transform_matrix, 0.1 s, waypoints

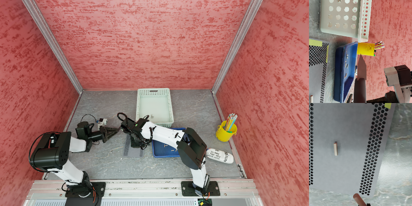R 214 23 86, 11 7 -99, 12 -99 -6, 5. L 296 173 104, 35 -93 -14, 6 -12 99, 10. Camera -133 -58 888, 64 -1 -77, -1 -100 0
right matrix: 0.987 0.118 0.111 0.214 0.110 -0.991 0.070 0.023 0.118 -0.057 -0.991 0.086; gripper: 0.005
left matrix: 0.934 0.065 0.353 0.296 0.358 -0.124 -0.925 0.173 -0.016 0.990 -0.138 0.104; gripper: 0.010

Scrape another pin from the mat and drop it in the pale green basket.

right matrix: 0.840 0.510 0.185 0.220 0.476 -0.857 0.199 -0.003 0.259 -0.079 -0.963 0.128; gripper: 0.000
left matrix: 0.965 0.058 0.257 0.281 0.263 -0.128 -0.956 0.143 -0.022 0.990 -0.138 0.103; gripper: 0.000
